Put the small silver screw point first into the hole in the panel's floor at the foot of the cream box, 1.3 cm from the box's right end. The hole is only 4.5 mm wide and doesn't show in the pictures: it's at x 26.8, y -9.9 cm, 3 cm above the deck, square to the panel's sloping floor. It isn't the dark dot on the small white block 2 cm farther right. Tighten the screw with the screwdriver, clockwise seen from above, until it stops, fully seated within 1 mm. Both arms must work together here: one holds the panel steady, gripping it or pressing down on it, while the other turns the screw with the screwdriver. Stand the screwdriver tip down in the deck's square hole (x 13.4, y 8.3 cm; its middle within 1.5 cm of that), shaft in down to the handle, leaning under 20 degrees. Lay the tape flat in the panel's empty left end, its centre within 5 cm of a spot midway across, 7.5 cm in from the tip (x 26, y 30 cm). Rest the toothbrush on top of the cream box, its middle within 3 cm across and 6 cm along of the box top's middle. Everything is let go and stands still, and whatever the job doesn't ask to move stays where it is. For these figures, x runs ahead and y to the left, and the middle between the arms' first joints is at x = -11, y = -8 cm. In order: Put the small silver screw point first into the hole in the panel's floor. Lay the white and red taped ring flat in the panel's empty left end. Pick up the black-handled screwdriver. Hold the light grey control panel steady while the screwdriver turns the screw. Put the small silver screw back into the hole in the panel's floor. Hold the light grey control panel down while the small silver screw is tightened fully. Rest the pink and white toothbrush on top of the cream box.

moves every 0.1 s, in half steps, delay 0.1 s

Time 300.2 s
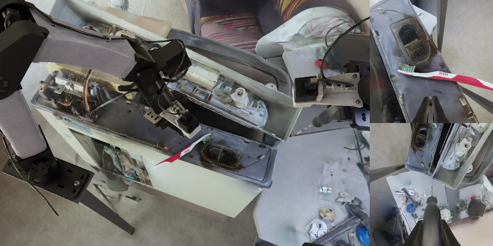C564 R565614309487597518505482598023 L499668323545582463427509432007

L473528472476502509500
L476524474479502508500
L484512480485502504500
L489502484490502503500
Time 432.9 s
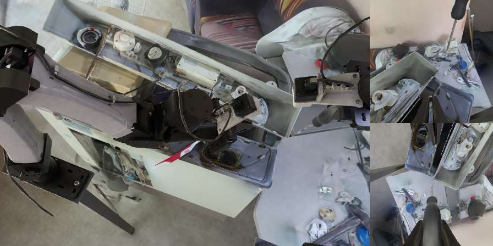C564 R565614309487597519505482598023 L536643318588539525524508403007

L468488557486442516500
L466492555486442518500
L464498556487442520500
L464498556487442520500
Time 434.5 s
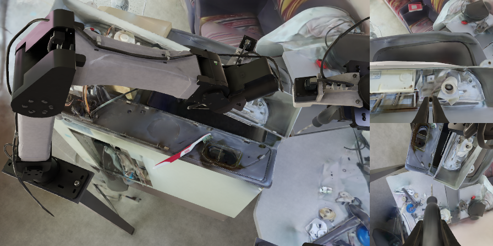C564 R565614309487597519505482598023 L527648350523571567590510458007

L482554532501492510500
L484558533501492510500
L483564534501494512500
L481564530501494512500
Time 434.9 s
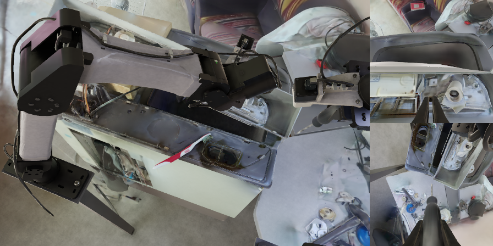C564 R565614309487597519505482598023 L527651352522571567591509461007

L482562526501496512500
L483554521501496512500
L483552521501498512500
L481554522501498512500
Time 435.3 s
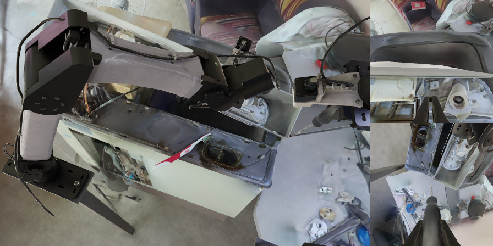C564 R565614309487597519505482598023 L527654354521571567592509462007

L480558524500498515500
L482556524500496515500
L483550519500496515500
L483544515499498513500
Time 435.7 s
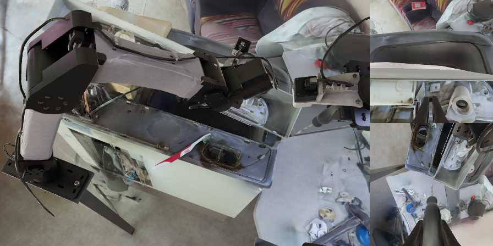C564 R565614309487597519505482598023 L527656355521571568592510462007

L483538515501498510500
L483536515501498510500
L482538516499498513500
L483534513499498513500
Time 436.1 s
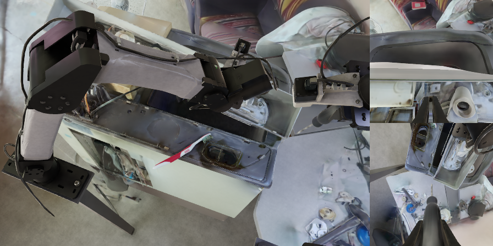C564 R565614309487597519505482598023 L527657356520571568592510462007

L486526508501498510500
L490512503
L496500501
L498498501
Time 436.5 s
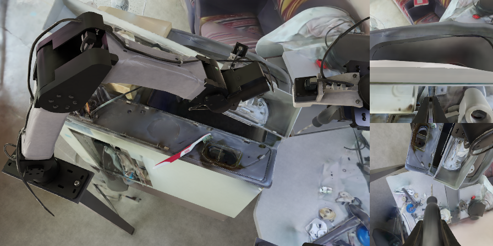C564 R565614309487597519505482598023 L525662357517572567592514462007

hold
hold
hold
hold
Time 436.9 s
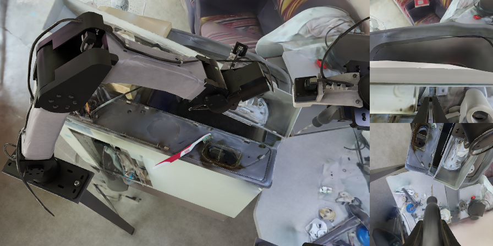C564 R565614309487597519505482598023 L525661357516572568592515463007

hold
L500502500
L501506502
L501510504
L501512504499498502500
L502510506
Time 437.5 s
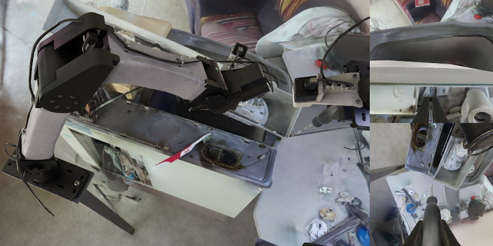C564 R565614309487597519505482598023 L525662357515572568592516463007

L502508508
L505498509
L505494509
L507492509
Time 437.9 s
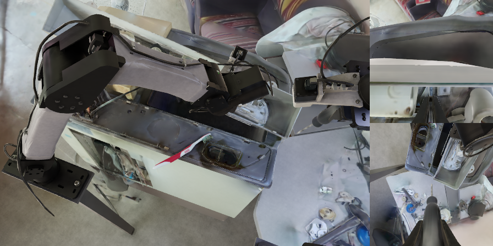C564 R565614309487597519505482598023 L524665357514572568591517463007

L507492509
L505492509
L507492509
L506490507
L508490506
L507492502
L504496501
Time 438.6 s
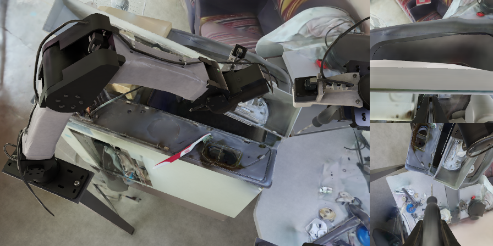C564 R565614309487597519505482598023 L525664358514572568592516464007

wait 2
L500502500
L501504502
L501506502
L502508501498500501500
L502508501
L504506499
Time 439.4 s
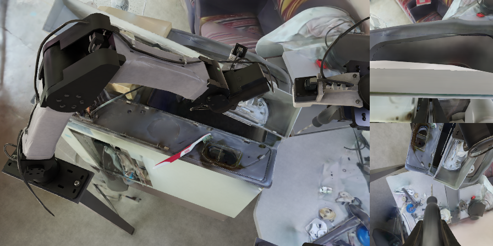C564 R565614309487597519505482598023 L525664359514572568592516464007

L501504498
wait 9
L501504498
L503504497
L503506497
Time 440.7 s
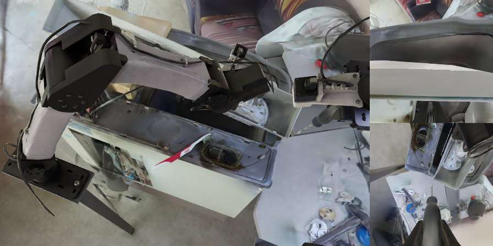C564 R565614309487597519505482598023 L525665359514572568592516464007

L503506497501502502500
L503504497
L505500496
L505498496
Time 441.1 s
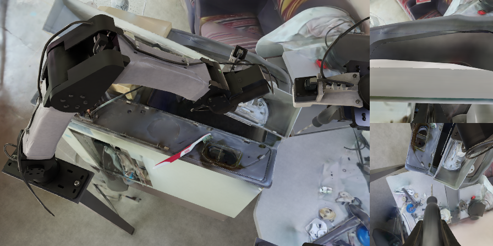C564 R565614309487597519505482598023 L525666358513573567592517464007

L505496496
L505496496
L504496499
L504496499
L504496499
L502496501
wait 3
L500500500
L500504500
L498506501499498502500
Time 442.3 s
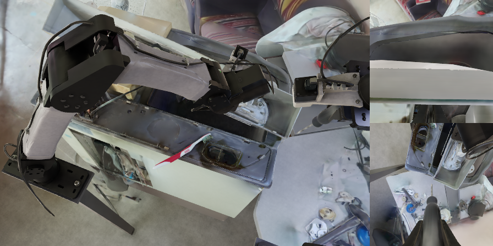C564 R565614309487597519505482598023 L525666359514573567591517463007

L498508501
L496510501
L491514498
L491514498
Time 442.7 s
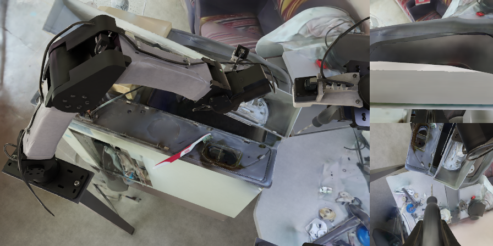C564 R565614309487597519505482598023 L526666359514572568592516463007

L491514496
L491512498
L491512498
L489514499
L491514496
L491512496
L491512498
L489512499
L491512496
L493512496
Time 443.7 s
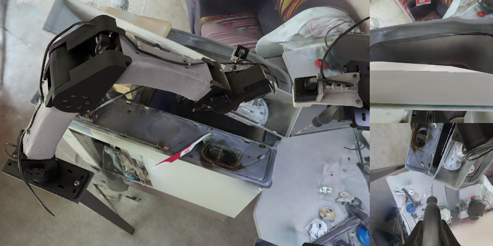C564 R565614309487597519505482598023 L526666359514572568592517464007

L493512496
L493512496
L495512495
L495510495
L495510495
L495510497
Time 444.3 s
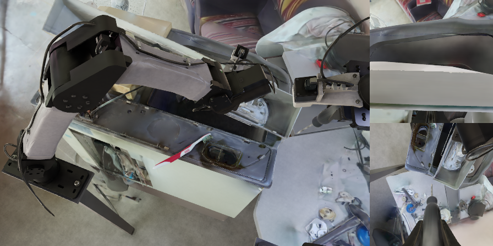C564 R565614309487597519505482598023 L526666359513572568592517464007

L495510497
L495510495
L496510495
L496510495
L495510497
L495508497
L495508497
L495508497
L495508497
L495508497
L493508496
L493508496497502505500
L490510494498502507500
L488510493498502507500
L485510492496502509500
L483512492497502511500
L483512492497502511500
L481512491496502514500
L481512491496502514500
L481512491495502512500
L488508495498502507500
L488506495498500507500
L488506495498500507500
L488506495498500507500
L488506495498502507500
L488506495498502507500
L488506495498502507500
L488506495498502507500
L489506497498500507500
L488506495498502507500
L490506494498502507500
L493506498499498502500
L498506501500494500500
L498506501500492500500
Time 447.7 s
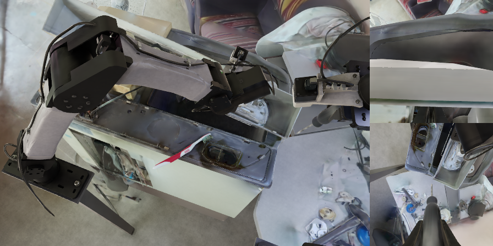C564 R565614309487597519505482598023 L525667359512573568592519464007

L498506501500490500500
L498506501500490500500
L498506501500490500500
L498506501500490500500
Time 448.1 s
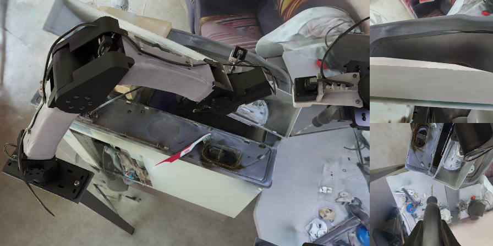C564 R565614309487597519505482598023 L525667359510572568593518468007

L498506501500490500500
L498506501500490500500
L498506501500490500500
L498506501500490500500
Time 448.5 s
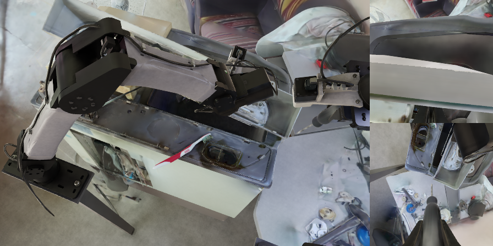C564 R565614309487597519505482598023 L525667359508572569594517471007

L498506501502488499500
L498508501502488499500
L498506501500488500500
L498506501499490498500
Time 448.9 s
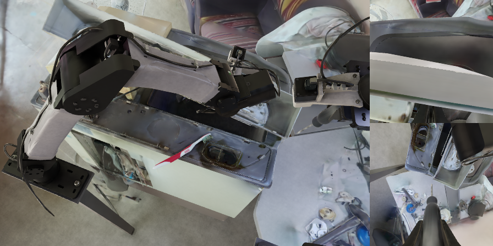C564 R565614309487597519505482598023 L525667359505571570596516476007

L498508501499490498500
L500508500499490498500
L500508500500490500500
L498508501500488500500
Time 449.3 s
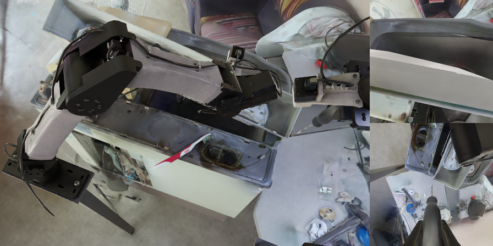C564 R565614309487597519505482598023 L525667359503571570597515480007

L498508501499488498500
L498508501498488499500
L500508500498490499500
L500508500498490499500
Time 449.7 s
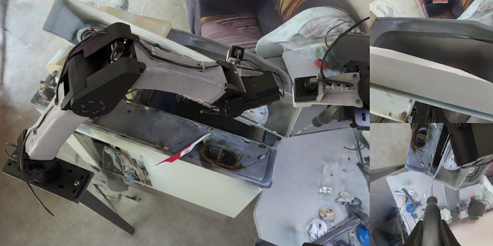C564 R565614309487597519505482598023 L525667359500571571598515485007

L500508500499490498500
L500508500499492498500
L500508500499494498500
L500508500
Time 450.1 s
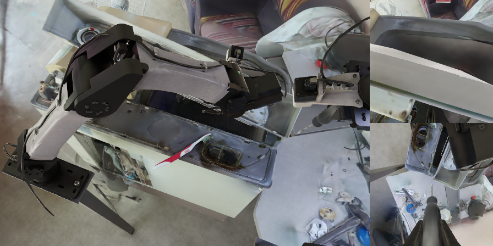C564 R565614309487597519505482598023 L524666359498570571598514488007

L500508500
L500508500
L500508500
L500508500
